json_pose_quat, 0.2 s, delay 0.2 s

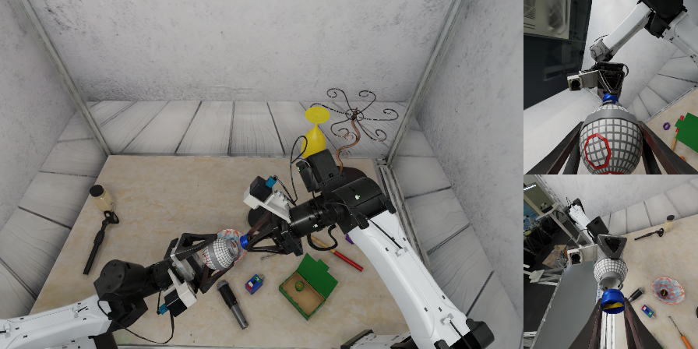R 156 -54 373, -17 88 -45, 95 2 -32, 28. L 145 12 347, 21 -90 38, -38 -43 -82, 64. Camera -131 -80 895, 66 2 -75, 2 -100 -1
{"right": {"position": [0.156, -0.054, 0.373], "rotation": [0.458, -0.652, -0.549, -0.253], "gripper": 0.028}, "left": {"position": [0.145, 0.012, 0.347], "rotation": [0.108, 0.195, -0.521, 0.824], "gripper": 0.064}}

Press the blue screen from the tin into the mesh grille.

{"right": {"position": [0.155, -0.048, 0.378], "rotation": [0.476, -0.640, -0.550, -0.248], "gripper": 0.021}, "left": {"rotation": [0.109, 0.196, -0.520, 0.824], "gripper": 0.054}}
